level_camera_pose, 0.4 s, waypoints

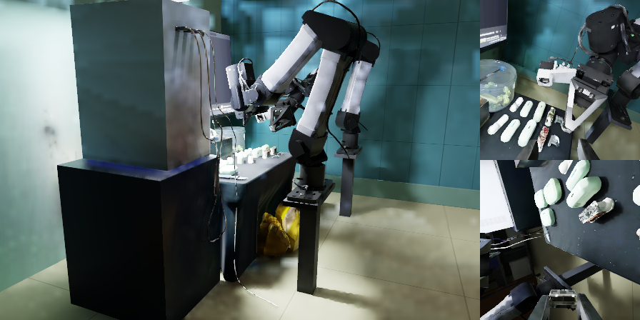R 117 154 1285, -51 50 -69, 35 86 37, 24. L 53 79 1201, 27 13 96, 92 -32 -21, 34. Camera 270, 0 21 98, 100 0 0
R529538571449550431535586537024 L513520550527513596592468479034

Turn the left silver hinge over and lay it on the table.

R531524574445509417506600507021 L520519557553500585585497447034
